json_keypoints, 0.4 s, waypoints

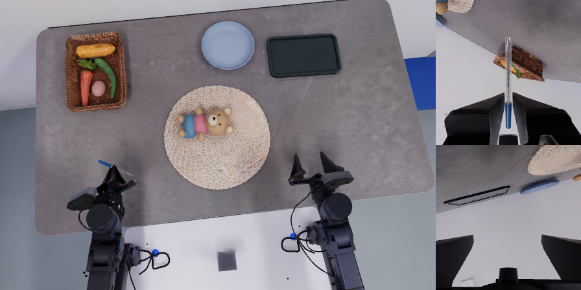R 244 -287 128, 97 8 -22, -2 97 25, 88. L 264 305 153, 93 5 -36, -23 86 -45, 7. Camera 134 16 1012, 20 -3 -98, -11 -99 1
{"right": {"points": [127.0, -297.1, 155.0, 244.7, -339.6, 114.4, 242.4, -235.3, 141.7]}, "left": {"points": [152.4, 298.9, 196.0, 261.1, 317.3, 146.6, 267.2, 293.7, 158.8]}}

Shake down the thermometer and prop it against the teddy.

{"right": {"points": [127.0, -297.0, 155.0, 244.7, -339.5, 114.5, 242.4, -235.2, 141.7]}, "left": {"points": [152.1, 299.6, 197.1, 261.2, 311.9, 147.6, 267.2, 299.1, 161.7]}}
